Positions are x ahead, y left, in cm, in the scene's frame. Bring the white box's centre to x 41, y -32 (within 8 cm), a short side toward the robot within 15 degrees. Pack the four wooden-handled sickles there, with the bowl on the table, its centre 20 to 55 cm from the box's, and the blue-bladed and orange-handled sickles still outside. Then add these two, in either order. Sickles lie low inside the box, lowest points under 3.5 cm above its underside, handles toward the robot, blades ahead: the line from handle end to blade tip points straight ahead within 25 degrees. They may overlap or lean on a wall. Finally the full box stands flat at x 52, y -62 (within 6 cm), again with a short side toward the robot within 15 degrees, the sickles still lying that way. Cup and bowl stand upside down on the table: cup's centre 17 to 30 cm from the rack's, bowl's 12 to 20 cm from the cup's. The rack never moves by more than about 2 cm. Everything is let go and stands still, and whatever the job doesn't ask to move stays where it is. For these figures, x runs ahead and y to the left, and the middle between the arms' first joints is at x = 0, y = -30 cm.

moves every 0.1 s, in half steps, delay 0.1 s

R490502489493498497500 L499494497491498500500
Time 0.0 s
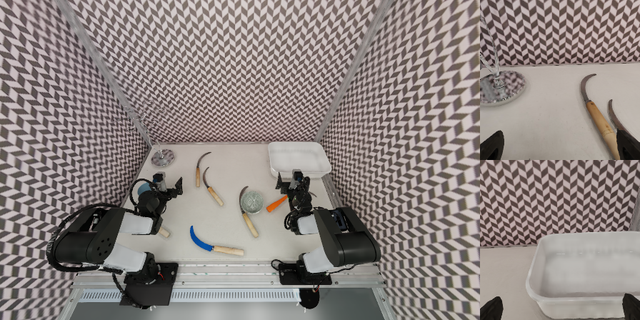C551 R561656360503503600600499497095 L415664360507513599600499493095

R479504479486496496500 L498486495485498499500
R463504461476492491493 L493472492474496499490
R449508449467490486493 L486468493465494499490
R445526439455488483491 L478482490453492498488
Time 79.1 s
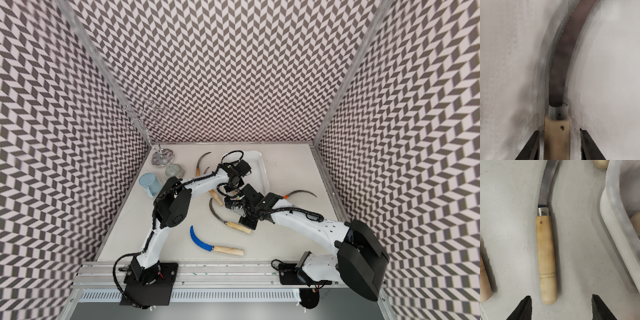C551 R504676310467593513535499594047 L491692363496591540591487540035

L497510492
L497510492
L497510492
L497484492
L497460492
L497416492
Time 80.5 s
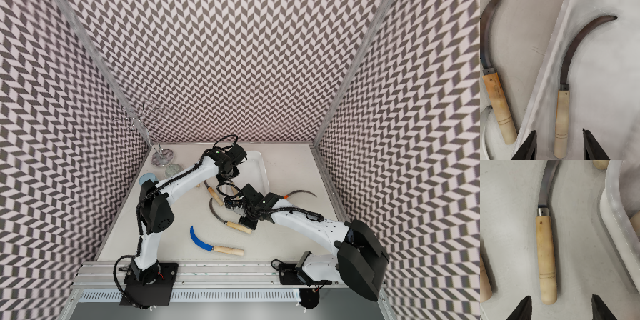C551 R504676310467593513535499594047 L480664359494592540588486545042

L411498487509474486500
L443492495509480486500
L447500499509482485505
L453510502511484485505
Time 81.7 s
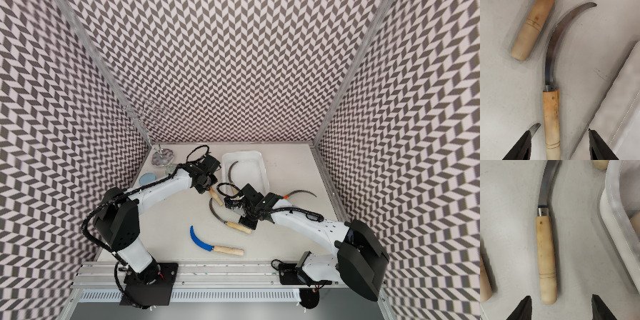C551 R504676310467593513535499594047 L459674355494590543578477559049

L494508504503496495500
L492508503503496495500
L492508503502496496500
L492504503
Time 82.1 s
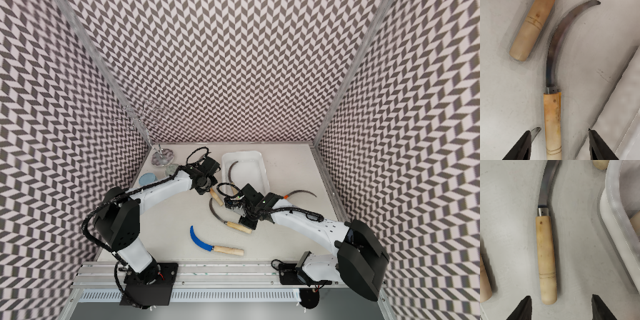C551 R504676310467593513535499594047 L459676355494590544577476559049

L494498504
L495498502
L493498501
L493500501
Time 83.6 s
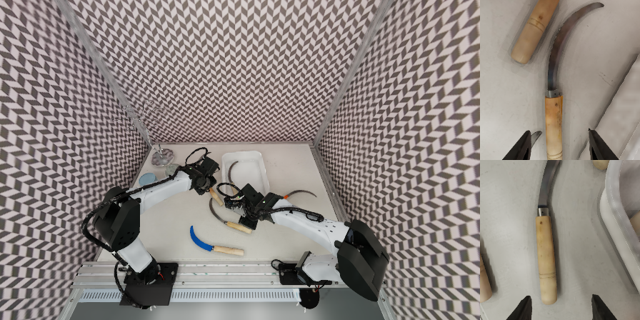C551 R504676310467593513535499594047 L458676356494590544576476560049

L501496498
L500496500
L500496500
L501496498
L500496500
L500496500
L500496500
L500496500
L500496500
L509520500501496498500
L515542501501490498500
L518570504500488500500
L516594508499488502500
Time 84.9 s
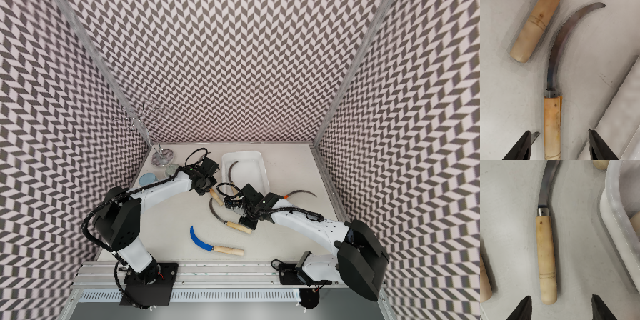C551 R504676310467593513535499594047 L458679356495589544573473563049

L510596507498494504500
L506584507
L506558510
L508544511
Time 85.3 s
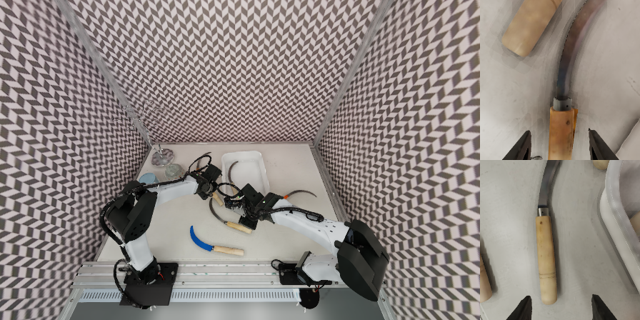C551 R504676310467593513535499594047 L459692356493590542572475565049

L506542507
L503546504
L500548500
L499554497
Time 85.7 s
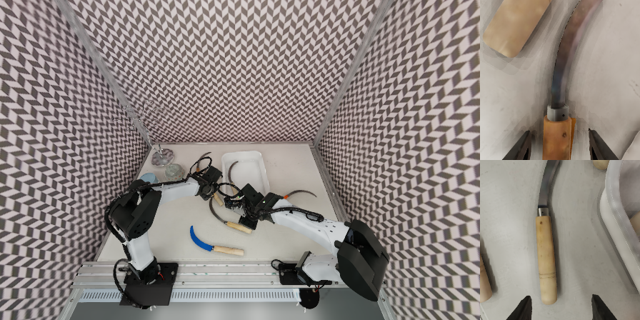C551 R504676310467593513535499594047 L460694358494589545571472565049

L497554492497500507460
L497556488494500508460
L498550486493500506471
L494550484490500506474
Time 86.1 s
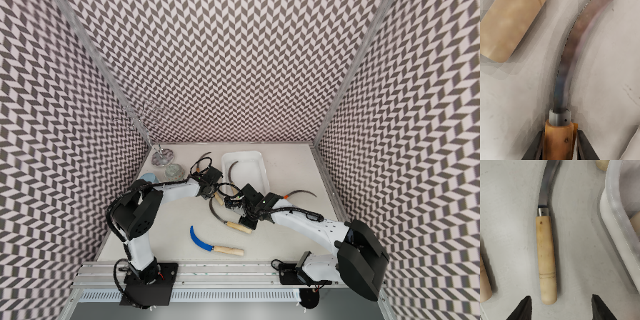C551 R504676310467593513535499594047 L460694359495588548570469564027

L493550481489500508474
L494550480489502508474
L494550480489502508490
L491550481489502508490
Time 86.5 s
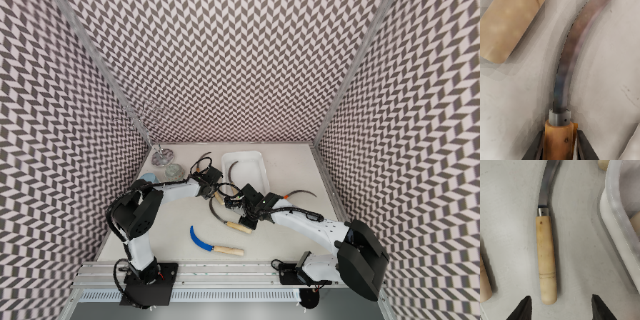C551 R504676310467593513535499594047 L460694360495587548570469564027

L492550479488502507490
L492550479488502507490
L482530476488502507490
L473508474488502507490
L457468469488502507490
L442428468488502507490
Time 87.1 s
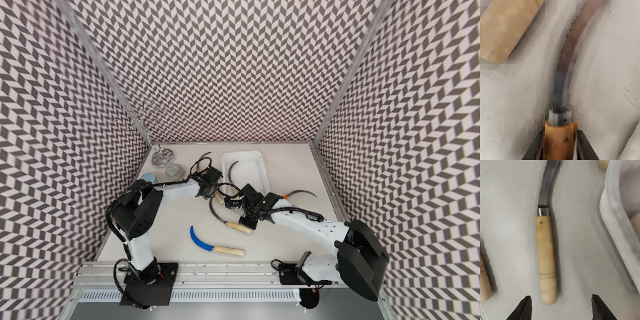C551 R504676310467593513535499594047 L459694358494588547570470565027

L454384476492504507490
L478354490498504504490
L505344498499508502490
L516344499499508502490
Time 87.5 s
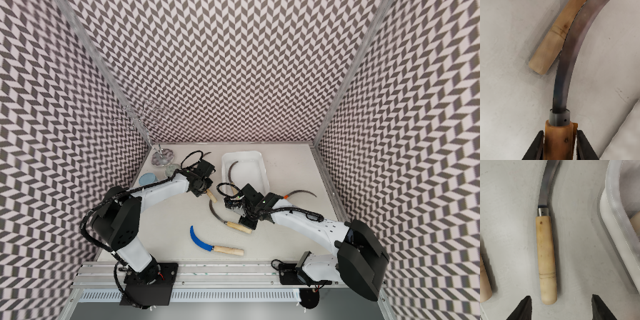C551 R504676310467593513535499594047 L453675357493589545570472566027

L538388494496514505490
L557428491493518506490
L575460491492522507490
L560490491491518509490
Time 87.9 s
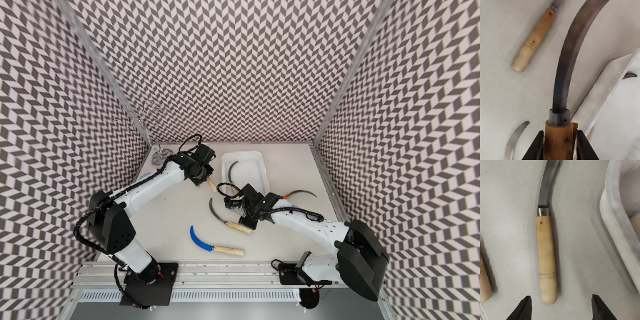C551 R504676310467593513535499594047 L460657359496588547573470562027

L563504497492518507490
L570504502495518506490
L592496512498522504490
L579494511499518502490
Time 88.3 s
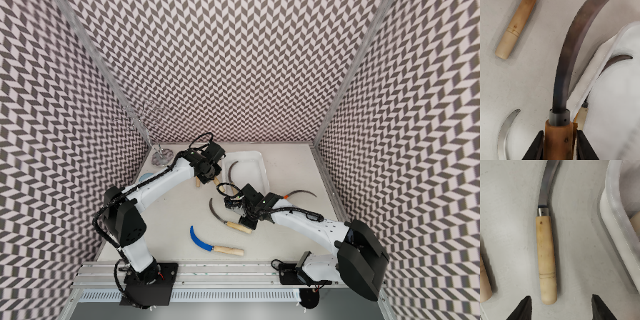C551 R504676310467593513535499594047 L470657360498589545578473557027

L578496508498518504490
L578498508498518504490
L593496513500522504490
L575502504498520504490
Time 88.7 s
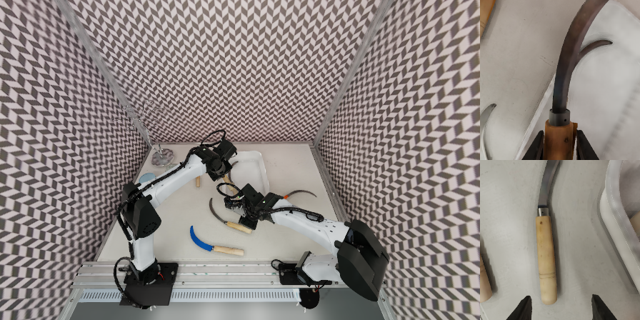C551 R504676310467593513535499594047 L482656362501589545582473551027

L572508501498520504490
L565510502497518505490
L570510506498518504490
L569512504498518504490
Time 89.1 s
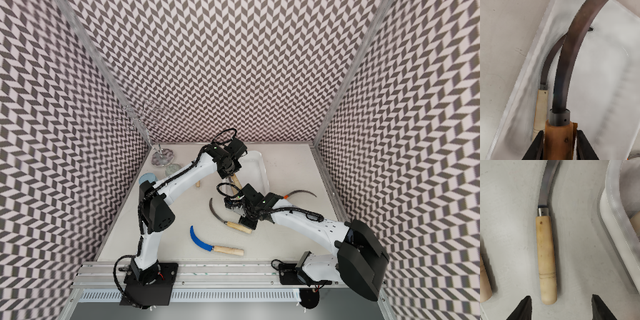C551 R504676310467593513535499594047 L492656365505589545585473545027

L551514495497516505490
L534520494498512504490
L521524492498508504490
L516528494498508504490
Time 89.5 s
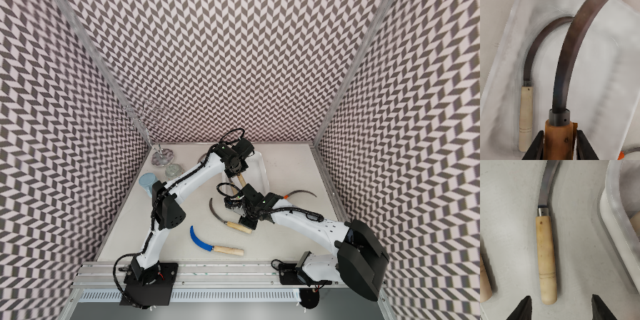C551 R504676310467593513535499594047 L497658365506590544587474542027

L518530495501506503490
L521528497502506501490
L522524499503506499490
L524516500505506498490
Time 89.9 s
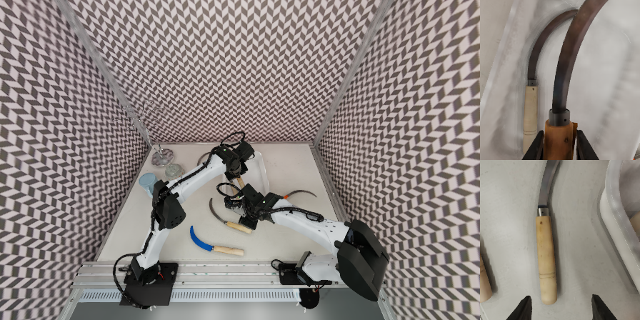C551 R504676310467593513535499594047 L497663364504591542588477542027

L524510500505506498490
L522504499505506498490
L522496499506506496490
L520496500505506498490
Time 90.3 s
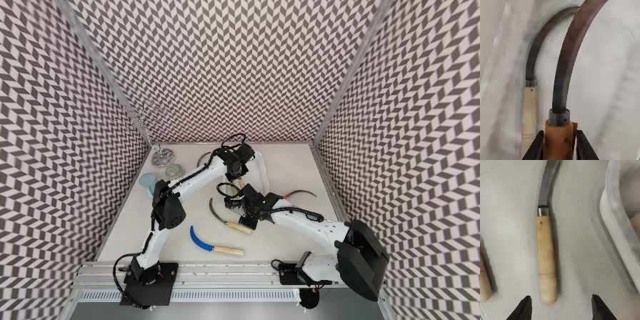C551 R504676310467593513535499594047 L497665364504590542588476542027

L519496498504506497490
L519492498504506497490
L519492498505506498490
L519492498505506498490
L518492500505506498490
L517492497504506500490
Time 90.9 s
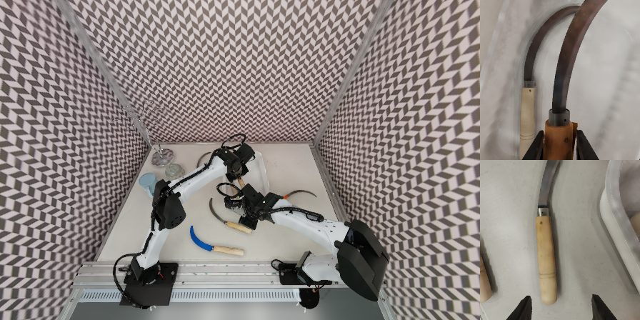C551 R504676310467593513535499594047 L498665364505590542588476542027

L517492497503506499490
L517492497503506499490
L517492497504506500490
L517492497504506500490
L517492497503506499490
L517492497503506499490
L517492497504506500490
L517492497504506500490
L517494497503506499490
L517492497503506499490
L517492497504506500490
L517492497504506500490
L517494497503506499490
L517494497503506499490
L517492497504506500490
L517492497504506500490
L517512497503506499490
L517530497503506499490
L517558497503506499490
L518570500505506498490
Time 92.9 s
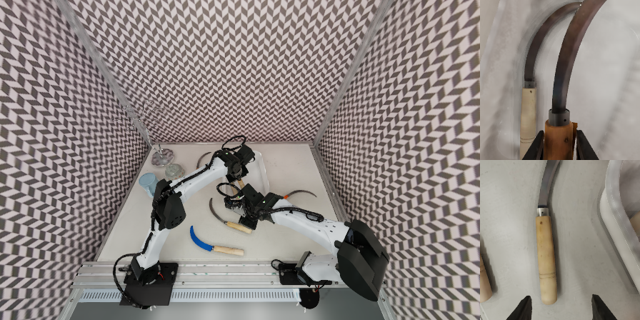C551 R504676310467593513535499594047 L497672363503591540588479542027

L522552504510506494490
L527544508511506492490
L532542513514506489490
L532536513511506490490
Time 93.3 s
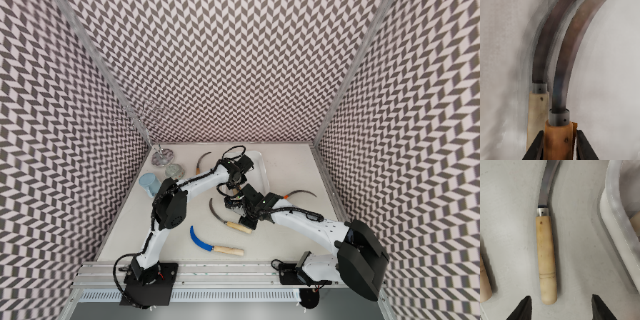C551 R504676310467593513535499594047 L496684362502592540588480542027

L528536511511506492490
L528528511510506494490
L525536507507506494490
L521530503505506498490
